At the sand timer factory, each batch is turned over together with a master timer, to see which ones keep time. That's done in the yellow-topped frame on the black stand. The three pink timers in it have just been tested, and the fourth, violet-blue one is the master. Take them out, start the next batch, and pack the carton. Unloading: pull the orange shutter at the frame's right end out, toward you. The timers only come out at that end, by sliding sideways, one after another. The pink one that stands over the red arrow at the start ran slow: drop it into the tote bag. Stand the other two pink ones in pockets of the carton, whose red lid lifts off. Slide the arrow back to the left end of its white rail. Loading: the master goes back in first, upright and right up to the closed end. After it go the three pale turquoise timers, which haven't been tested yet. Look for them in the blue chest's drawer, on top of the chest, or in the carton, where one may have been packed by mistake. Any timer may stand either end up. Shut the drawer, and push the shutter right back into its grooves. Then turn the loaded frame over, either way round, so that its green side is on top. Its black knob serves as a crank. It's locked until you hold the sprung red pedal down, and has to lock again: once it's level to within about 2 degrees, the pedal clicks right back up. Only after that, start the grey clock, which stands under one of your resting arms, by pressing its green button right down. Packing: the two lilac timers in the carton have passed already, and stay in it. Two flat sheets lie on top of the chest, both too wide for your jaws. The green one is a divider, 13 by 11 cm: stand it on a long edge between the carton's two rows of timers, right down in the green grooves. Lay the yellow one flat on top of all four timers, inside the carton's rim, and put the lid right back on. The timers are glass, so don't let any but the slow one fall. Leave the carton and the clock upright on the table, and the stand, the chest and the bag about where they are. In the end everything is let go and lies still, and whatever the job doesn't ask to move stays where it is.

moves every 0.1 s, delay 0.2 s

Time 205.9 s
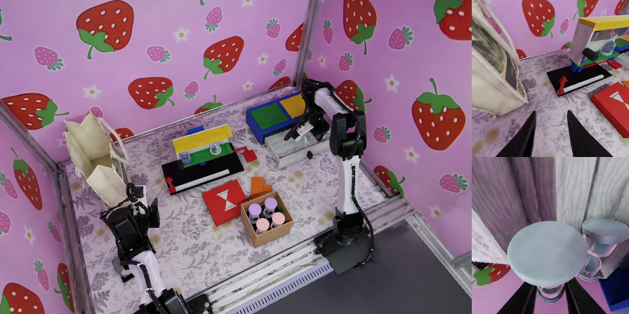C556 R583756446520598494467512594036 L428732364500542591600500500045

R464450492513522522490
R462454490512523523490
R458458489512523523490
R453460491513522524490
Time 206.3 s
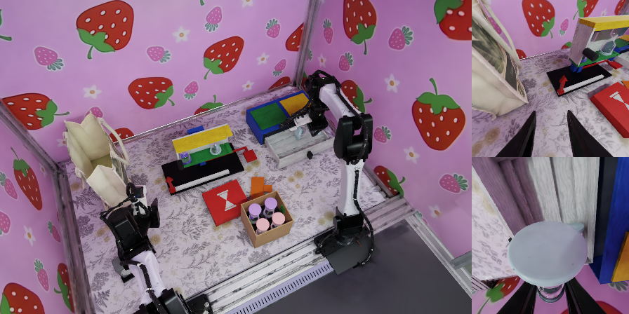C556 R576745444501600501485500599036 L428732364500542591600500500045

R448462492514522524490
R447462494514522525490
R459467499513517520490
R459467501513517520490
